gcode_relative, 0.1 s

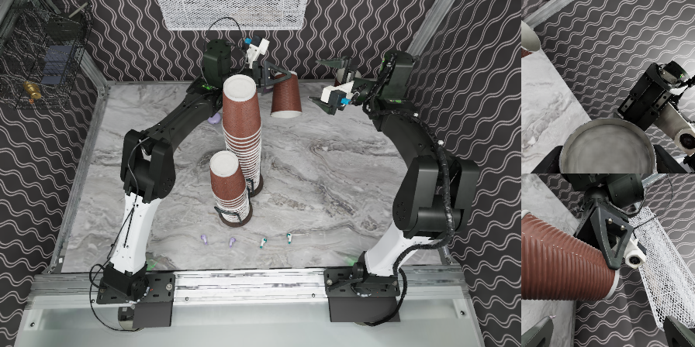R 471 -184 290, 43 89 -13, 49 -11 87, 89. L 502 -105 266, 5 -100 -6, -45 -8 89, 65. Camera -46 -25 830, 43 -1 -90, -2 -100 0

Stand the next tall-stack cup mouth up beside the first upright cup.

T1 G91 G1 X-3.1 Y3.3 Z1.5 A-0.4 B-1.2 C0.4 S90.2
T2 G91 G1 X0.0 Y0.0 Z0.0 A-0.6 B9.8 C0.4 S62.0
